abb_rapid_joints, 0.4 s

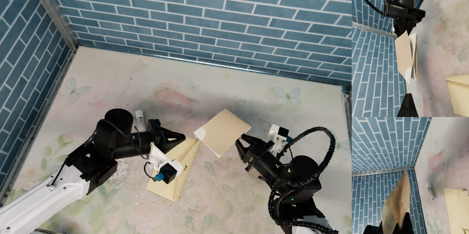R joints 13 92 38 43 -34 87, 399 -115 177, 67 73 -16, -15 -8 -99, 1. L joints -24 88 53 9 36 85, 353 34 200, 42 -83 -35, -46 14 -88, 0. Camera 159 6 763, 41 8 -91, 19 -98 0
T_ROB_R: MoveAbsJ [13.4,92.2,37.9,43.3,-33.8,86.9], vmax, fine, tool0;
T_ROB_R: g_MoveTo 0.7;
T_ROB_L: MoveAbsJ [-24.1,87.7,52.7,9.4,35.8,85.1], vmax, fine, tool0;
T_ROB_L: g_MoveTo 0.0;

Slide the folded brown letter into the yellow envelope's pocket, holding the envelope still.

T_ROB_R: MoveAbsJ [-0.2,91.1,39.3,21.3,-55.2,66.4], vmax, fine, tool0;
T_ROB_R: g_MoveTo 0.0;
T_ROB_L: MoveAbsJ [-24.1,88.8,58.9,-7.4,33.0,80.8], vmax, fine, tool0;
